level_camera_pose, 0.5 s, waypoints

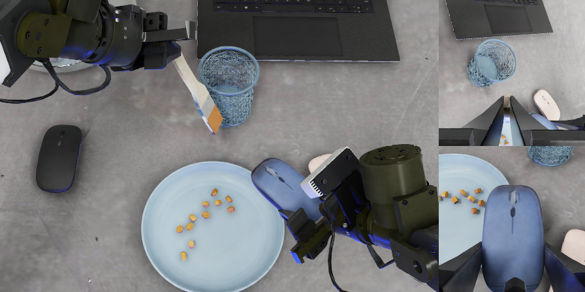R 130 663 305, -49 71 50, 72 1 70, 56. L -39 500 422, 55 71 44, 83 -47 -29, 4. Camera 727, 3 86 51, 100 -3 0
R533666326451571550572501570056 L490625355555571544583453471004

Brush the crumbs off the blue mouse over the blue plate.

R544666338464572560586500552044 L490624372552564556583448483000
